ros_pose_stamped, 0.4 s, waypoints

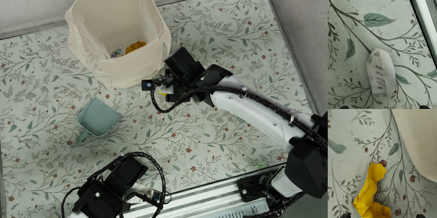R 389 -60 74, 32 32 -89, 94 -21 26, 53. L 117 139 66, -3 -5 -100, -88 47 1, 62. Camera 180 12 741, 20 -6 -98, -24 -97 1
right_pose: {position: {x: 0.3888, y: -0.0599, z: 0.0741}, orientation: {x: -0.742, y: -0.629, z: -0.230, w: 0.018}}
right_gripper: {position: 0.0534}
left_pose: {position: {x: 0.1171, y: 0.1385, z: 0.0661}, orientation: {x: 0.517, y: -0.856, z: 0.012, w: 0.027}}
left_gripper: {position: 0.0621}

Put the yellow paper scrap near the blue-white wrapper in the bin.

right_pose: {position: {x: 0.3869, y: -0.0511, z: 0.0241}, orientation: {x: -0.777, y: -0.613, z: -0.141, w: 0.023}}
right_gripper: {position: 0.0540}
left_pose: {position: {x: 0.1122, y: 0.1274, z: 0.0241}, orientation: {x: 0.523, y: -0.852, z: 0.015, w: 0.030}}
left_gripper: {position: 0.0625}
